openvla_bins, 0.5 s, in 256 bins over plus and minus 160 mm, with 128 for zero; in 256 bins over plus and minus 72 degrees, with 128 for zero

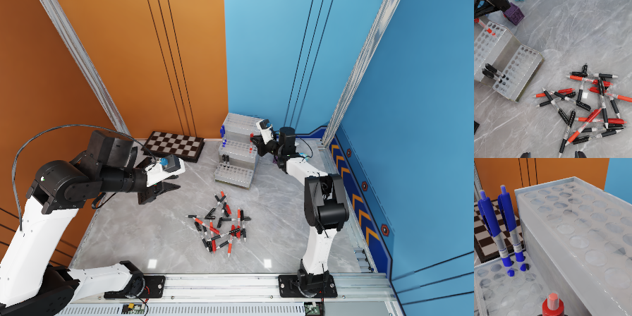R 74 -86 925, -68 -39 63, 72 -52 46, 10. L -170 66 565, 63 14 77, 26 89 -37, 28. Camera 878, 0 -65 -76

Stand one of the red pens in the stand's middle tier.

127 128 128 128 128 128 0 128 128 128 128 128 128 75
